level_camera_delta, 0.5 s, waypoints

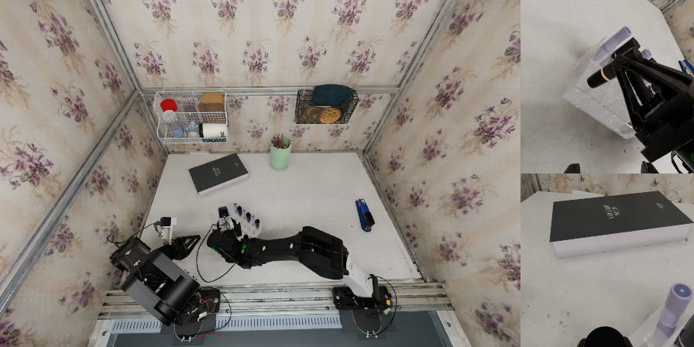R -140 766 403, -30 29 91, 95 4 30, 19. L -235 744 307, 66 39 65, 67 -69 -27, 35. Camera 879, 1 77 64, 100 -1 0

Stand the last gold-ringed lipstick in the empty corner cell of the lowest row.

R500515500499501500493 L500500500500500500501
